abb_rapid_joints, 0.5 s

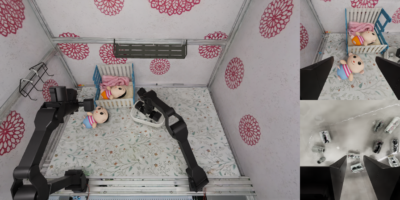R joints 31 137 120 -65 0 66, 425 -50 30, 10 6 -99, -57 -82 -11, 34. L joints 0 69 75 -45 1 0, 348 303 287, 77 -1 -63, -1 -100 1, 86. Camera -126 -65 881, 63 0 -77, -1 -100 0
T_ROB_R: MoveAbsJ [30.9,137.4,119.7,-65.2,0.0,65.7], vmax, fine, tool0;
T_ROB_R: g_MoveTo 33.6;
T_ROB_L: MoveAbsJ [-0.1,68.8,74.8,-45.1,0.8,-0.1], vmax, fine, tool0;
T_ROB_L: g_MoveTo 86.0;

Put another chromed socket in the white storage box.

T_ROB_R: MoveAbsJ [36.6,127.1,121.3,-76.7,0.2,58.6], vmax, fine, tool0;
T_ROB_R: g_MoveTo 34.0;
